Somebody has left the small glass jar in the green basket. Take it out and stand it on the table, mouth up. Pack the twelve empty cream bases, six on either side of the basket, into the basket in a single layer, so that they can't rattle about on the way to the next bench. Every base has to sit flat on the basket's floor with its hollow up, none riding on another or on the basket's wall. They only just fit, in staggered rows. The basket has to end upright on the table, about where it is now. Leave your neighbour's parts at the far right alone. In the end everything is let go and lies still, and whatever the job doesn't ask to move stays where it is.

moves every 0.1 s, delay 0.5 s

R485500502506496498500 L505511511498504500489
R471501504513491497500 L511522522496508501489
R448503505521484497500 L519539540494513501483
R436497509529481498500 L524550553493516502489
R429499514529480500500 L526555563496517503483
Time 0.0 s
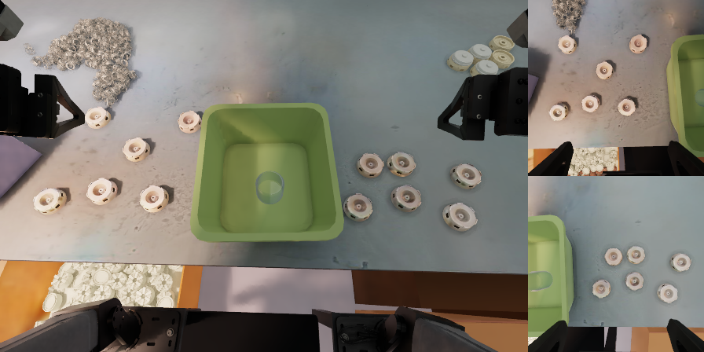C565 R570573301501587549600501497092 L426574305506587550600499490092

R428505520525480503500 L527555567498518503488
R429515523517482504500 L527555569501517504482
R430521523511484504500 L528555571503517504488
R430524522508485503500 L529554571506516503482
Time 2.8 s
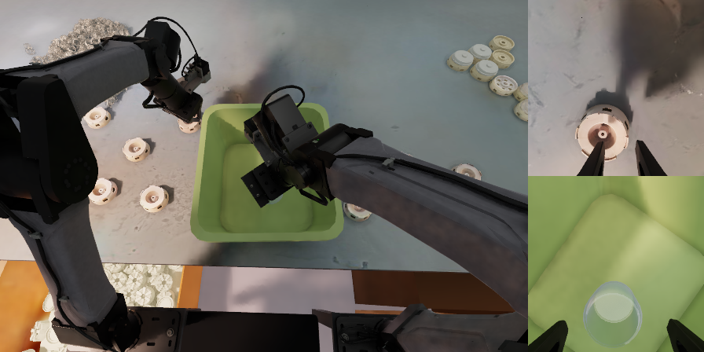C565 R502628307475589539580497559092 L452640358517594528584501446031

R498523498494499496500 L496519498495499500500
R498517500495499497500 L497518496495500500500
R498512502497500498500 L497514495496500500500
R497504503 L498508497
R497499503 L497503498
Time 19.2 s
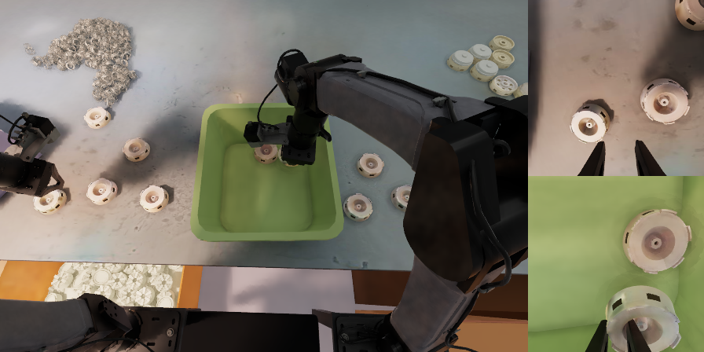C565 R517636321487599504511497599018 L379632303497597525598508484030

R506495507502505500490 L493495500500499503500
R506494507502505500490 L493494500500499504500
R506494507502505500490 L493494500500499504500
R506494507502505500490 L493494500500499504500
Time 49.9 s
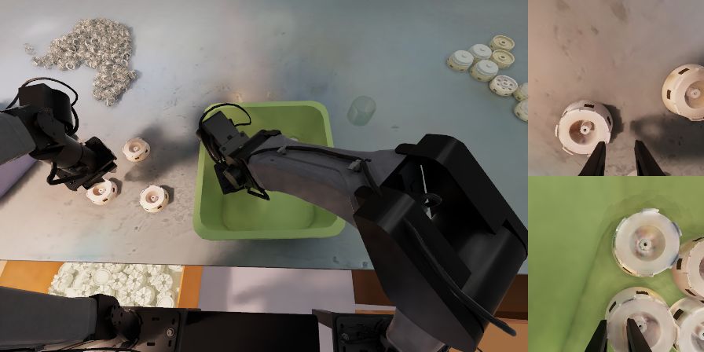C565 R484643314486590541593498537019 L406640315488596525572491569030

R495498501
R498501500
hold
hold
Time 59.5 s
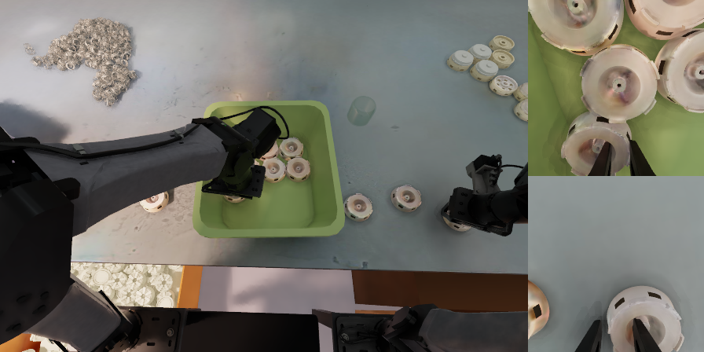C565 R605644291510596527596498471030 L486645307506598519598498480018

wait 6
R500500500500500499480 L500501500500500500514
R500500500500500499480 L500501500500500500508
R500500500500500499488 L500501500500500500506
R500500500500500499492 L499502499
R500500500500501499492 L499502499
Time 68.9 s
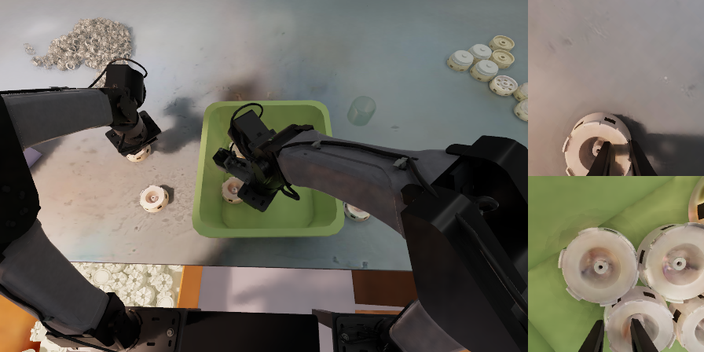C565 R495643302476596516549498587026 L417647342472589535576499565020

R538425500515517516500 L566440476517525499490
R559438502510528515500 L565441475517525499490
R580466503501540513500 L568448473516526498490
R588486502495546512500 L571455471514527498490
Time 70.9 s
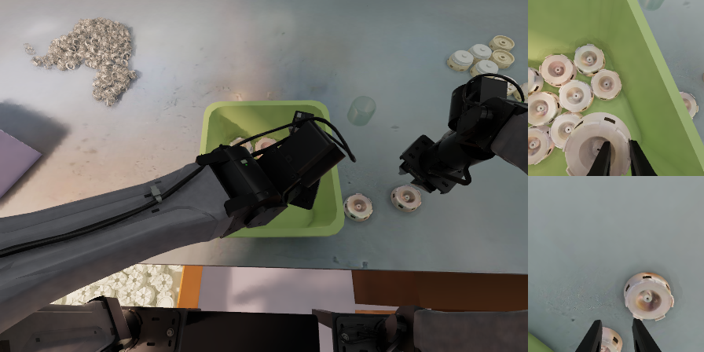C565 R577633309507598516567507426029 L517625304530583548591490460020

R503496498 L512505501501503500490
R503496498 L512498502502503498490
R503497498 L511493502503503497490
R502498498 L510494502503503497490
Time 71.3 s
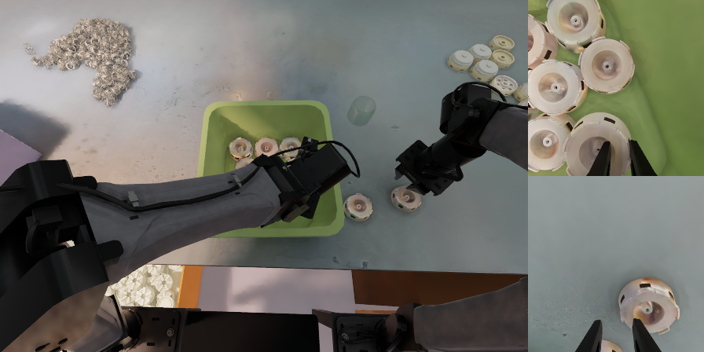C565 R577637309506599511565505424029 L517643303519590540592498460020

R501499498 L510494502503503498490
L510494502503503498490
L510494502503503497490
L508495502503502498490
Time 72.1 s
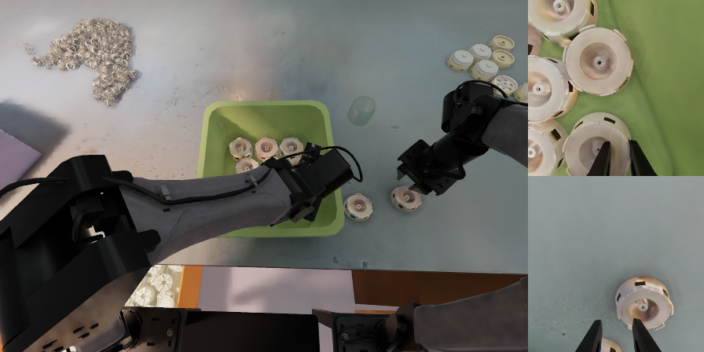C565 R578636308507599510564503423029 L519645303518590539591499459020

L499498502
L499498502
L499498502
L499498502
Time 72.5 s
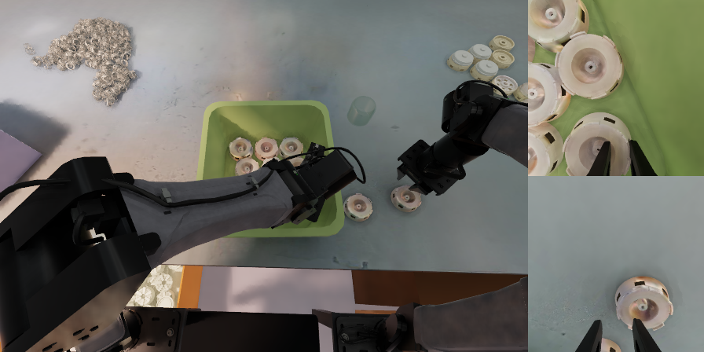C565 R578636308507599510564503423029 L520645303520590540590499457020

L499498501
L499498501
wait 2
R500506498498500501500 L498501504499499500490
R500511496496501501500 L497504507499498500490
R499517494493501502500 L495506509499497501490
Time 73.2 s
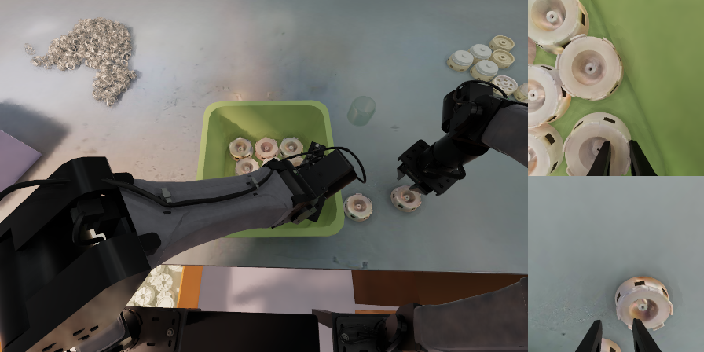C565 R578636308507599510564503423029 L520644303520589540590499457020

R499521493492501502500 L492509511498496501490
R499520493493500502500 L490511511498496502490
R499517494494500502500 L490513510498496502490
R500511495496500501500 L493510507498497502490
R500508497497500501500 L495506506
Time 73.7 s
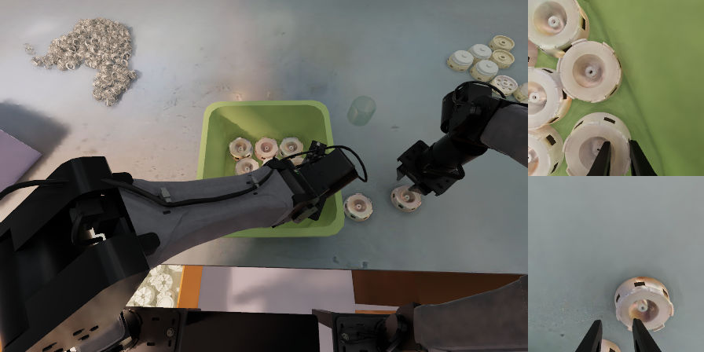C565 R578638308506600507563502423029 L521643304521589541591499458020

R500504498 L496505505
R501503498 L494507503
R500503498 L493509501498498502490
R500504498 L493509501498498502490
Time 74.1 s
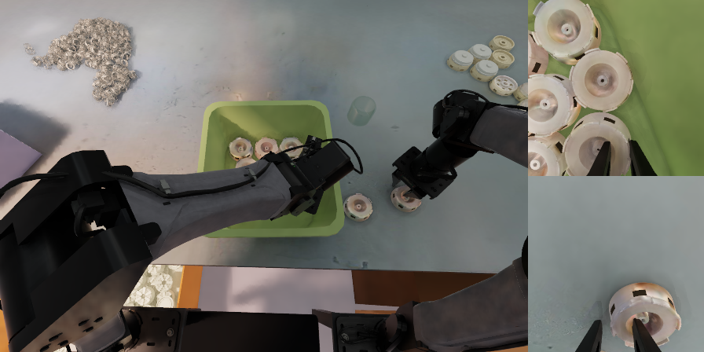C565 R577643306504600501563498423029 L519644307519589541592499460020

R500503498 L493509501498498502490
R500502498 L493510501498498502490
L493509501498498502490
L494508500
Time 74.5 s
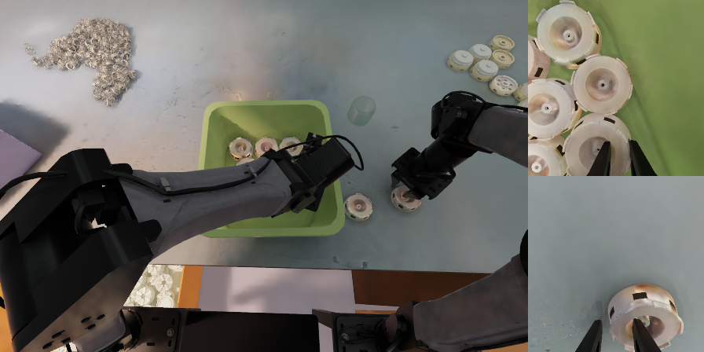C565 R578643306504600501563498423029 L520643308520589542592498461020

L496505499
L498503498
L498503498
L498503498
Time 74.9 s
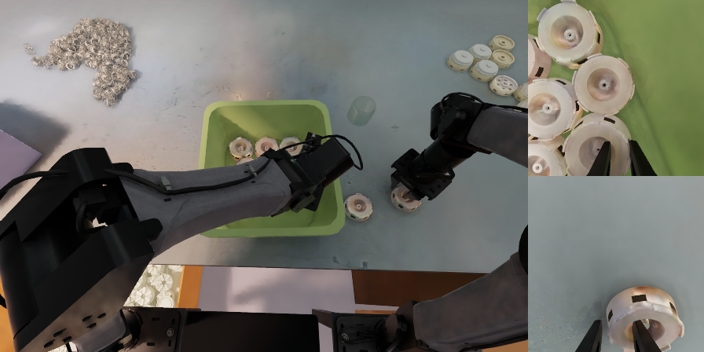C565 R578644306504600500563497422029 L519644309519589542592499462020

L498502498
L498502498
L498502498
L498502498
L498502499
L498502499
L498502499
L498502499
L499501499
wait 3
R500500499500500500480 L500500499500501500514
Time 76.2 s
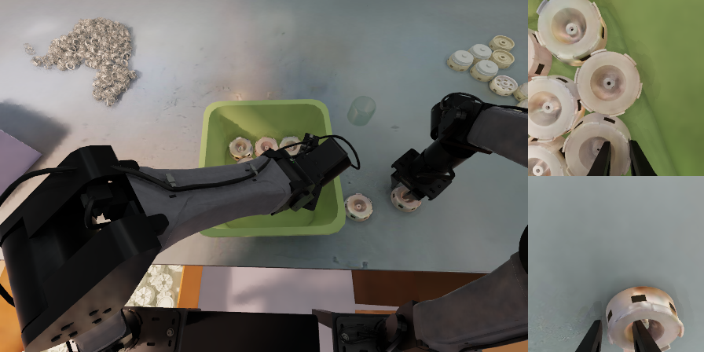C565 R578644306504600500563497422029 L518645309518589541593499462020

R500500500500500500480 L500500499500501500507
R500500500500500500489
R500500500500500500492
R500500500500500500492
R500500500500500500492
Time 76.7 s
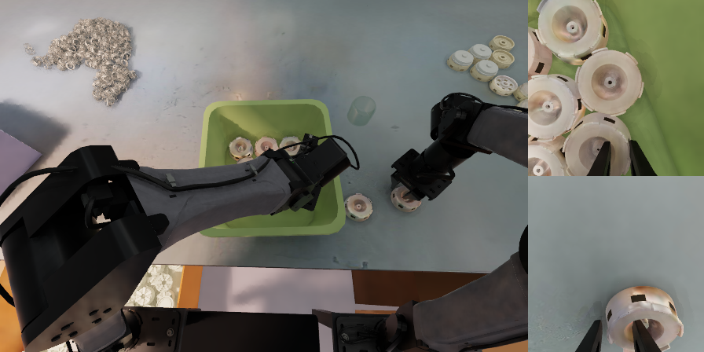C565 R578644306504600499563497422021 L518645309518589541593499462021

hold
R500491500503500499490 L502494501501500498500
R500481500507500498490 L503488501502500497500
R493466499512498497490 L504478503503500495500
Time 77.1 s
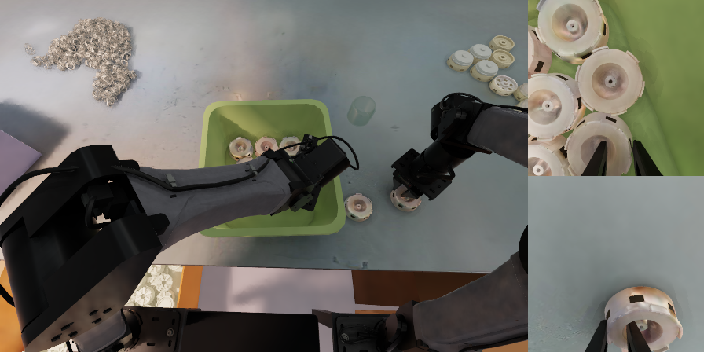C565 R578644306504600499563497422018 L518646308517590541593499462026

R487452498517496495490 L506469504505500493500
R469439496523490495490 L504451504507500489500
R454434493526485495490 L503435504510500486500
R441432490529480496490 L497416503513499482500
R439431489531478497490 L492405502514498480500
R434438488529476500490 L468414501512494481500
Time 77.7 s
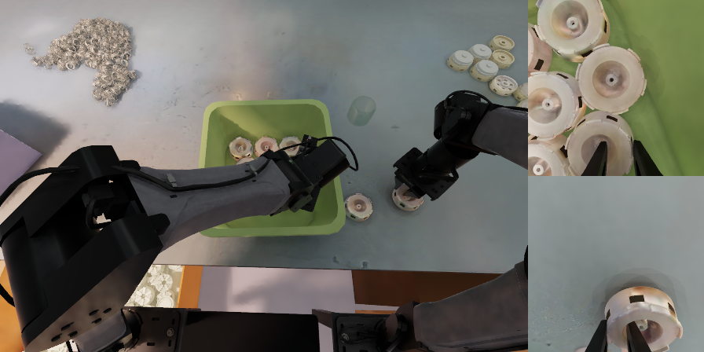C565 R577635305507599510564503423018 L517644308518589541593499462026

R430445488526473502490 L447426501509490483500
R422461487518470503490 L425455499504485488500
R417473485511468504490 L418474497499482491500
R414487485504467503490 L416488495497479491500
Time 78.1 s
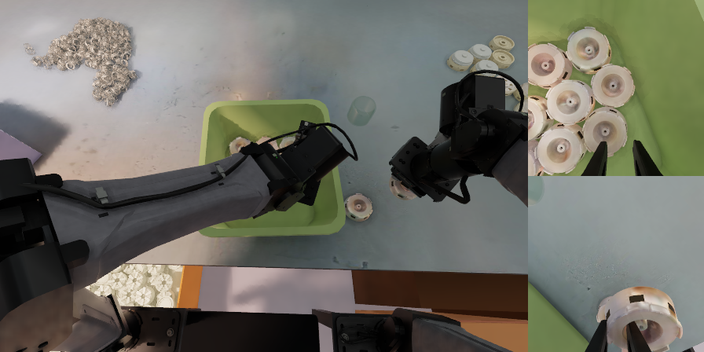C565 R561616303507593537578518440018 L517626309529582550592490463026

R413490487501468502490 L416492494497477491500
R425514492494475498490 L417496493496475491500
R438536494488481493490 L419499494495473490500
R467556499483491489490 L425516493486471491500
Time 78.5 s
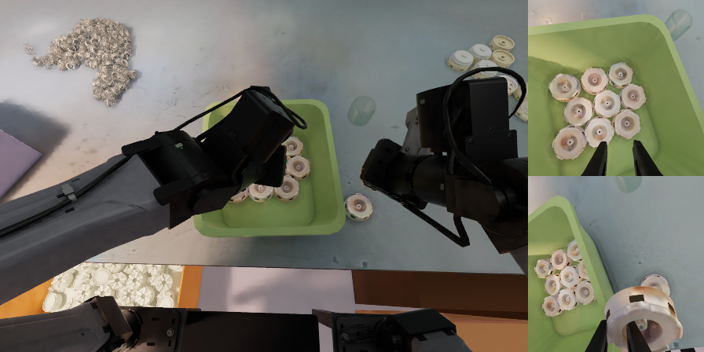C565 R533603295487584552594527480018 L492609312528574561596480479026

R485562504482498488490 L431533492478470491500
R494551508486502490490 L446550490469472491504
R494542508489502492490 L458561489462474490500
R492529510494502496490 L478554491466481490500
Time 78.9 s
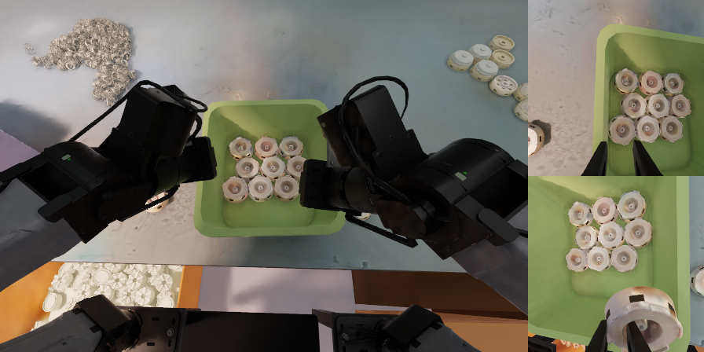C565 R513613289481592533598518506018 L461610313512576564596475512026

R491521512497502498490 L490538497475486491500
R492510511 L501522501484492493500
R492503510502502502490 L504516502488495495500
R492498509503502503490 L505506502494498496500
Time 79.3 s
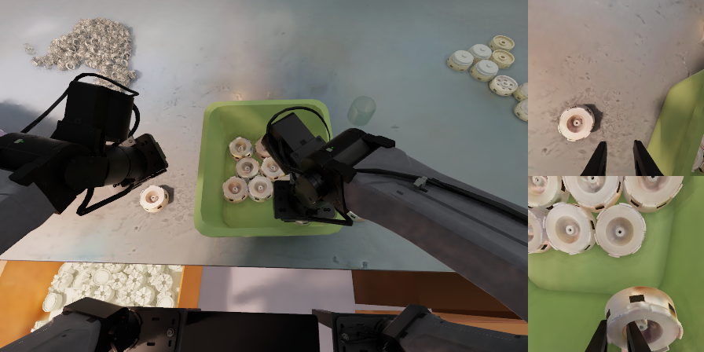C565 R513631286496599512600504505018 L440626310498591541586481547030

R492497509503502503490 L505498502497498497500
R492497509503502503490 L504492503500498497500
R492497509503502503490 L504492503500498497500
R493498508503502503490 L504492503500499497500
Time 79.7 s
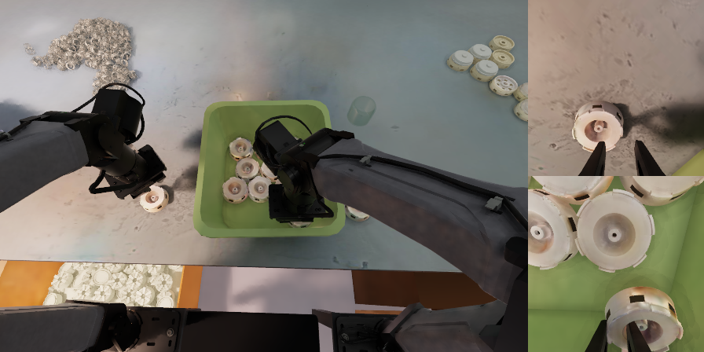C565 R513637287500600507600500505018 L436640307498598517580491560030

R495499506502501502490 L504492503500499497500
R496500504 L503493502
R497500502 L502496500
L501498499
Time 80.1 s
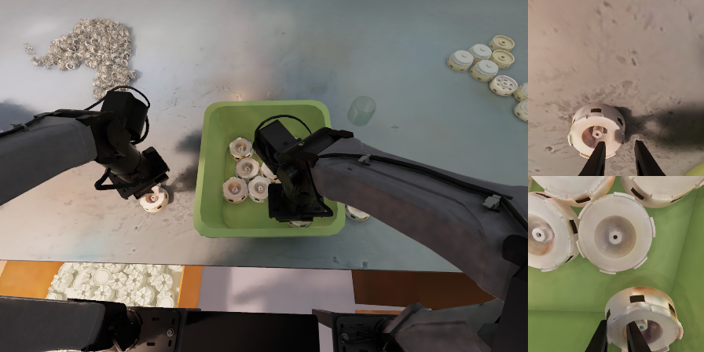C565 R512637288500600508600500504018 L437642307498599515579492560030

hold
hold
hold
hold
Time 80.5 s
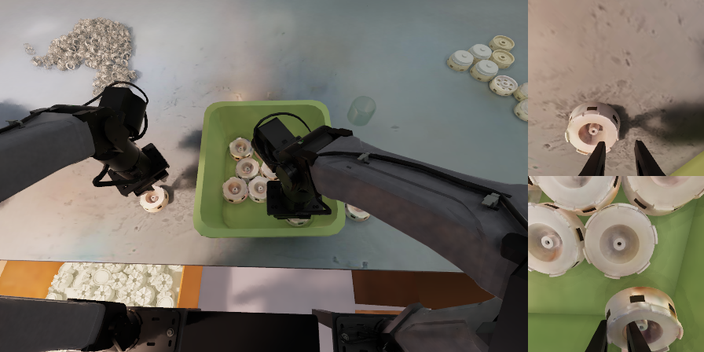C565 R511636289499600509600501503018 L438640308500599515579490561030

R502501499 L499506498498500500500
R504503498499501500490 L498511496496499501500
R505507498498501499490 L498517494493499501500
R506511496496501497490 L498522492491500501500
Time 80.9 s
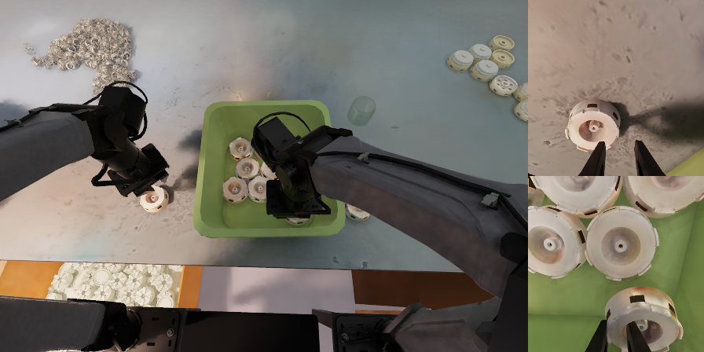C565 R511636289498600509600501503018 L438640308501599514578490561030

R506514495495500496490 L498521493492500501500
R506516494494500496490 L499518494493500501500
R506512498496501497490 L499511497496500501500
R505509503497502498490 L499507499
R505506506498503499490 L500503500
R504504509499503499490 L500503500
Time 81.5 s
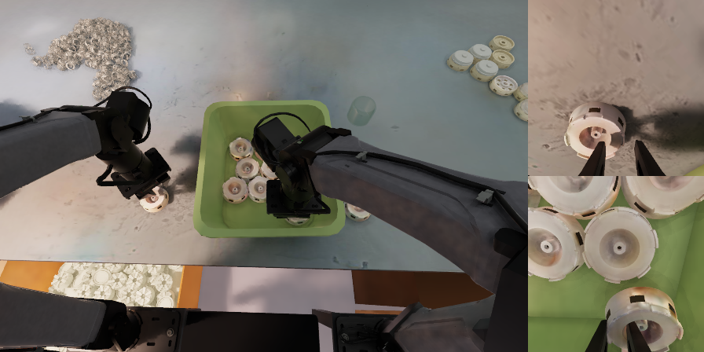C565 R511638289500600507600500503018 L437645305500600507578495562030

R503502506 L499503500
R503501503 L499503500
R503501500 L500503500
R503501500 L500502500
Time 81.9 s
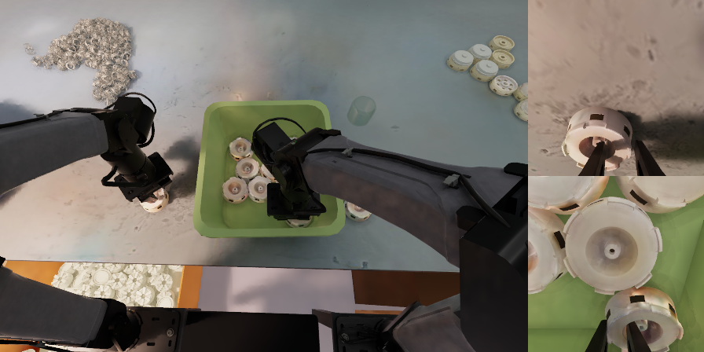C565 R512642290502600504600498501018 L437647305500600504578497563030

R503501500
R503501500
R503501500
R502501499
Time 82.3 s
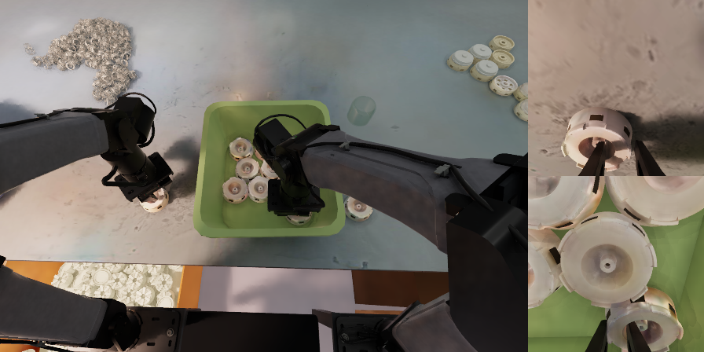C565 R512642291502600504600498500018 L437647304500600503578498563030

hold
hold
hold
hold
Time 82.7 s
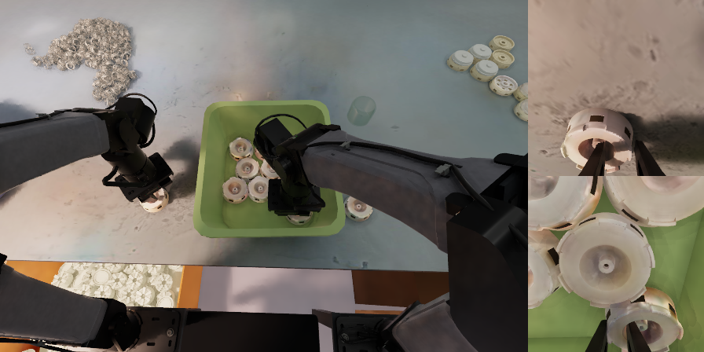C565 R513642291502600504600498499018 L437647304500600503578498563030

R501500499499500500514 L500501501500500500481
R501500499499500500508 L500501501500500500481
R501500499499500500505 L500501501500500500489
L500501500500500500491
L500501500500500500491
L500501500500500500492
